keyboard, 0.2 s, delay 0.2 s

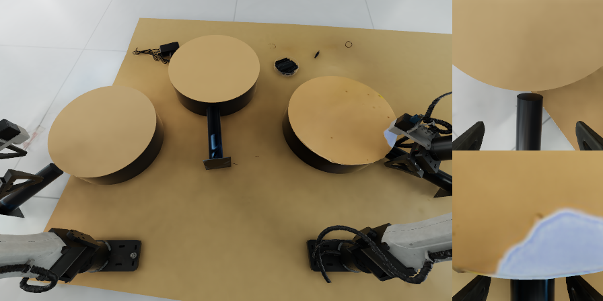R 468 528 226, -36 90 25, 61 2 79, 75. L -492 457 169, 32 90 30, 70 -1 -71, 93. Camera 572, -1 91 41, 100 1 0

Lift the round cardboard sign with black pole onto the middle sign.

R> x12
